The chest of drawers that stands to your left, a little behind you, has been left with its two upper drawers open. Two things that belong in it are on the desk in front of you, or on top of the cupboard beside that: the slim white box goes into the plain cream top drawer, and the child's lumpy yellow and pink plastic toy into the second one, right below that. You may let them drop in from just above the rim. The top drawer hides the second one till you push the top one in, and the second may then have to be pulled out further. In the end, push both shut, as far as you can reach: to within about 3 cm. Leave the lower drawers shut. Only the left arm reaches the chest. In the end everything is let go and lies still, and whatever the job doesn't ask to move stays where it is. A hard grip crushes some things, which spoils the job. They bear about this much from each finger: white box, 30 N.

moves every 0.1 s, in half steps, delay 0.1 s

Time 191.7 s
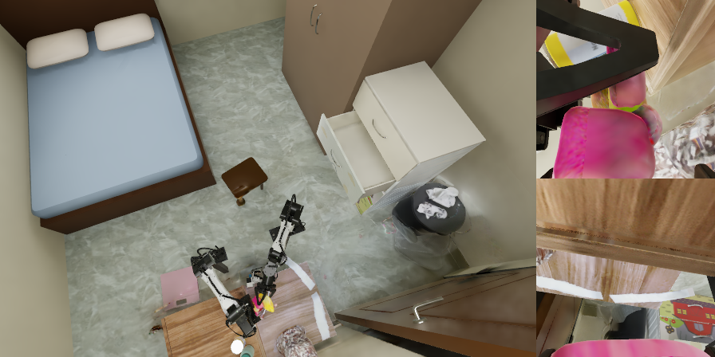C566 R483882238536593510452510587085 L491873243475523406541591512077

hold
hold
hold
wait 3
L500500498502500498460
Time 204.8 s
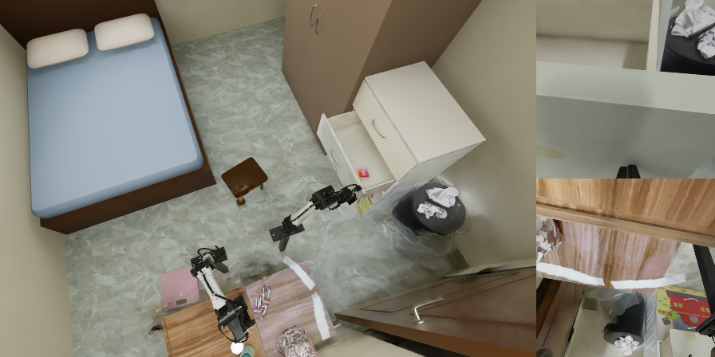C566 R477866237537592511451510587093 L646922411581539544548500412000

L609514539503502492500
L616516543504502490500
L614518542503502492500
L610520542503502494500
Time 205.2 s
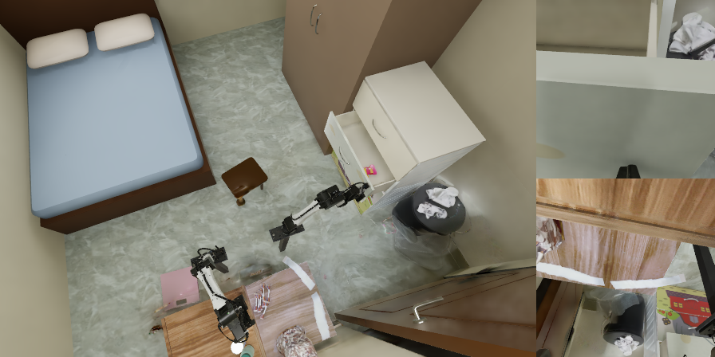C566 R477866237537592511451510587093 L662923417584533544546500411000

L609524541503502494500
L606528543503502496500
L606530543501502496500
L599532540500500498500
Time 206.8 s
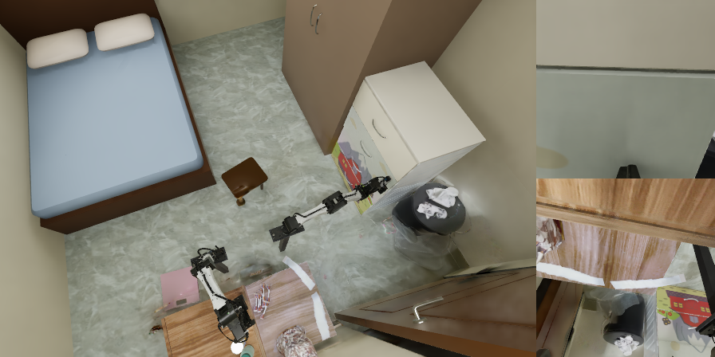C566 R477866237537592511451510587093 L702922432589515543544500410000

L498514502
L498514502
L496514501
L496514501
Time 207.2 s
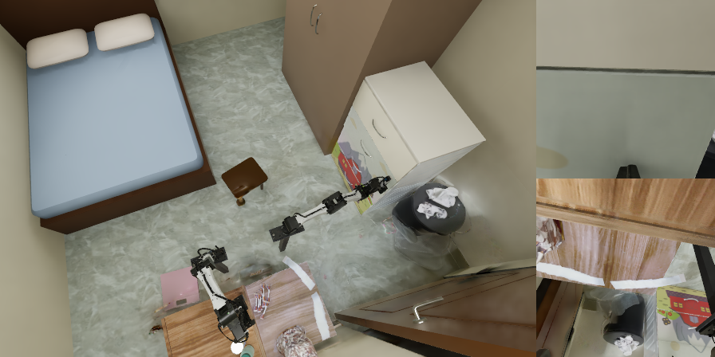C566 R477866237537592511451510587093 L702922432589515543544500410000

L496514501
L498514502
L498514502
L498514502
L498504502
L500494502
L500488502
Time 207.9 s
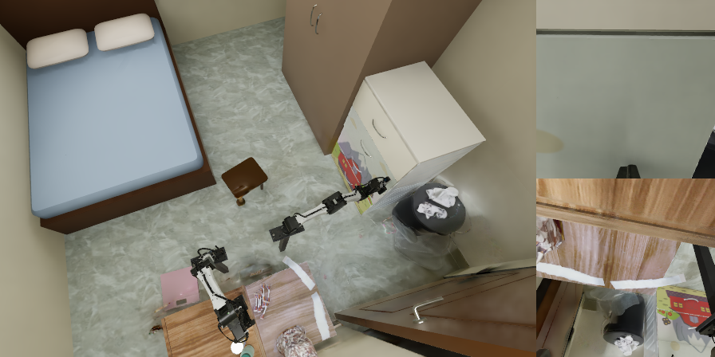C566 R477866237537592511451510587093 L701926432589518543544500410000

L500488502
L500488502
L500488502
L500490502
L500490502
L500488502
L502488502
L502484502
L504480503
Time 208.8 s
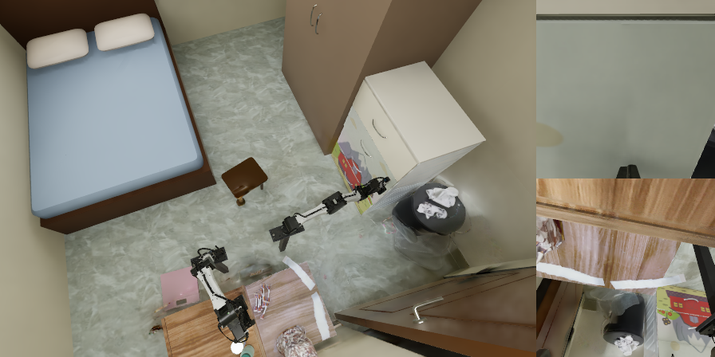C566 R477866237537592511451510587093 L701927431588519543544500410000

L502482502
L491482494500500498540
L480482488498500502540
L456470474497502508540
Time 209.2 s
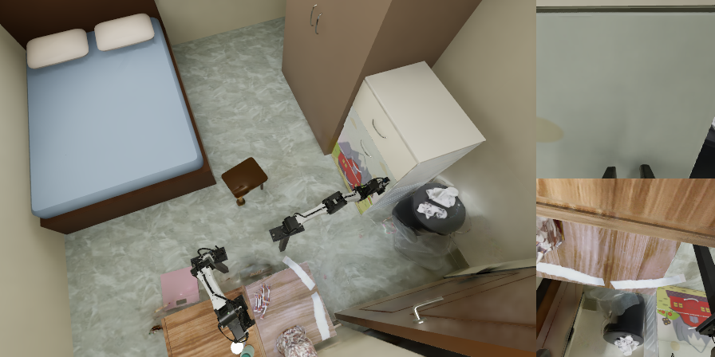C566 R477866237537592511451510587093 L699930431588520543544500410027

L445424464497502504540
L445372446500504500540
L451336431500508498528
L467338423500510498512
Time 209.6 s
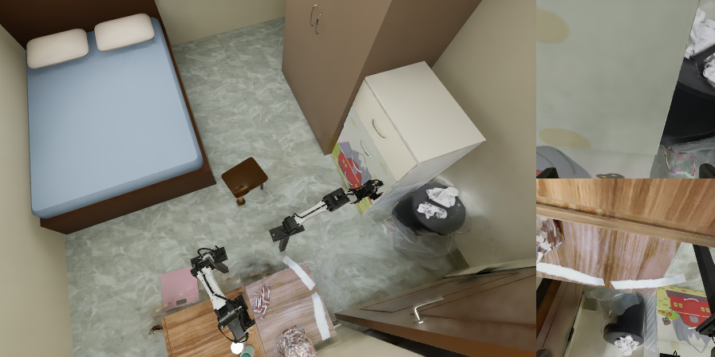C566 R477866237537592511451510587093 L686932424584535541544500410086

L478360417500512502500
L484402426497510506500
L476448437494508513500
L475482455493506517500
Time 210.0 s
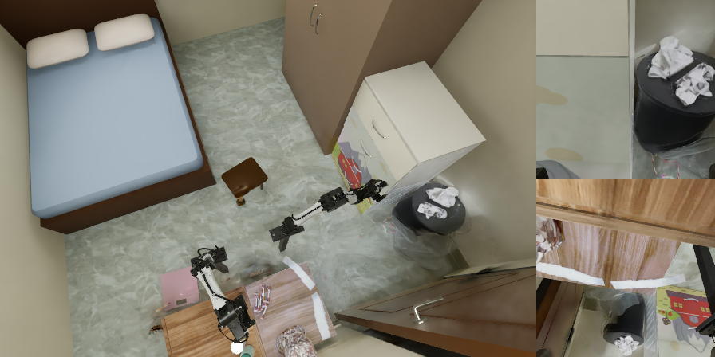C566 R477866237537592511451510587093 L683909413587532537539500408093

L477498468493504517500
L483500479494502513500
L489496482494502511500
L493490484497502508500
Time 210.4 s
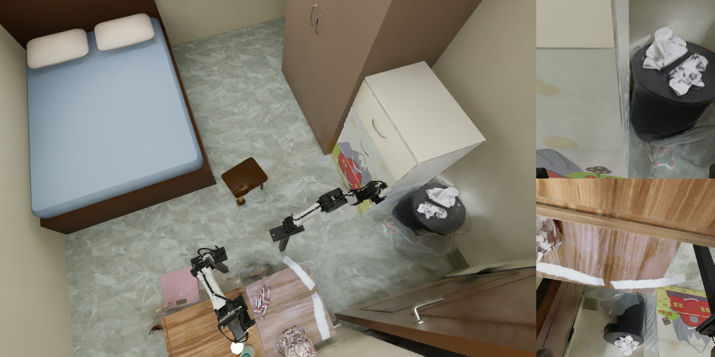C566 R477866237537592511451510587093 L681909410586536535538500408093

L495486485497502506500
L496482485497502506500
L496482485497502506500
L498482487
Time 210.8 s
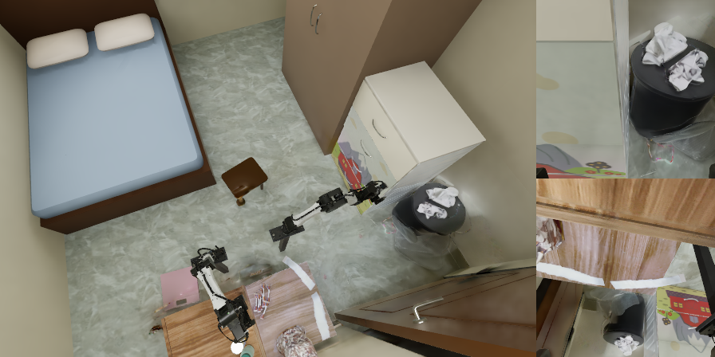C566 R477866237537592511451510587093 L680909409586538535538500407093

L497490491
L496504497
L496512501
L498514502
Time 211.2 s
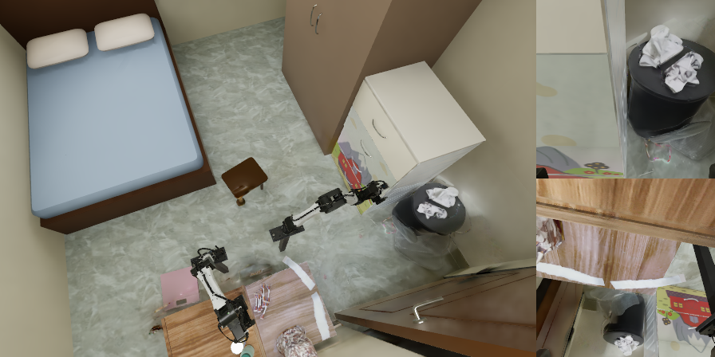C566 R477866237537592511451510587093 L680906408586539534537500407093

L500508502
L500506502
L500506502
L500506502
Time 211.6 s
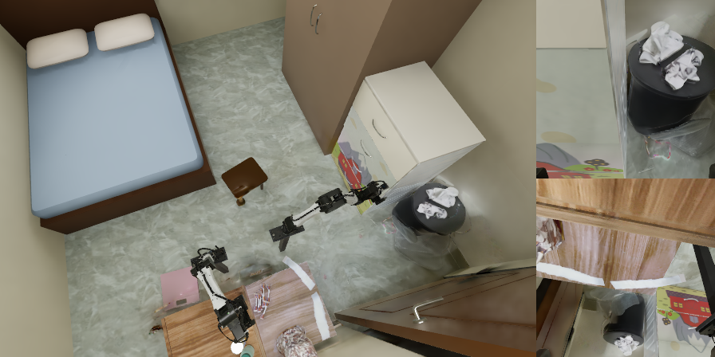C566 R477866237537592511451510587093 L680907408585540534537500407094

L500506502
L500504502
L500504502
L500504502
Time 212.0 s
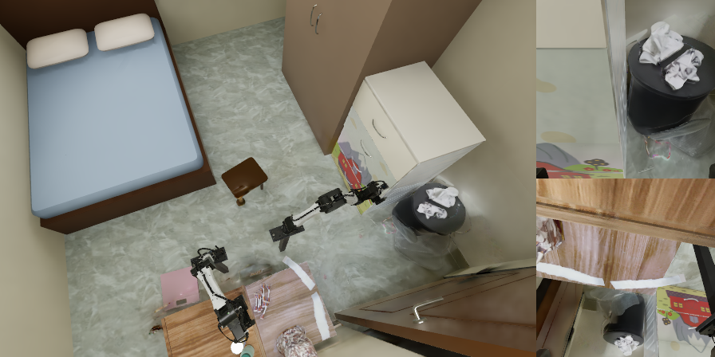C566 R477866237537592511451510587093 L680907408585540534537500407094

L500504502
L500504502
L500504502
L500504502
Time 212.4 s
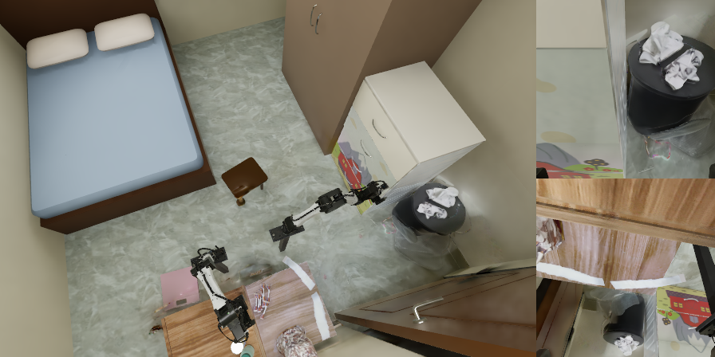C566 R477866237537592511451510587093 L680907408585540534537500407094

L500504500
L500504500
hold
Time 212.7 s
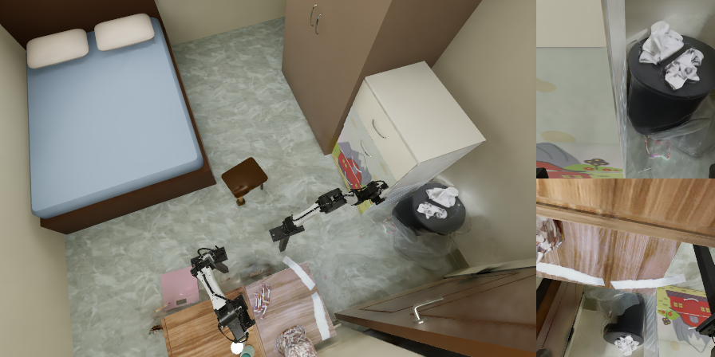C566 R477866237537592511451510587093 L680907408585540534537500407094

done
